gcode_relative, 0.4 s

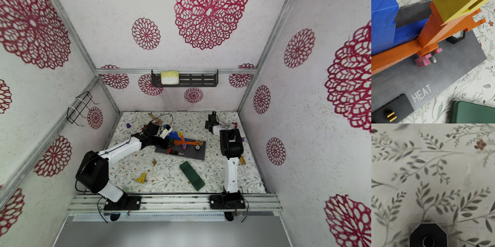R 570 -289 37, 71 -15 -69, -20 -98 0, 59. L 317 29 144, 22 -68 -70, -60 -65 45, 27. Camera -118 -61 887, 64 -1 -77, -1 -100 0

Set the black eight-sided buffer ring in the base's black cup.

T1 G91 G1 X5.7 Y-0.5 Z-5.4 A0.0 B0.0 C0.0 S59.8
T2 G91 G1 X0.0 Y0.0 Z0.0 A0.0 B0.0 C0.0 S26.9
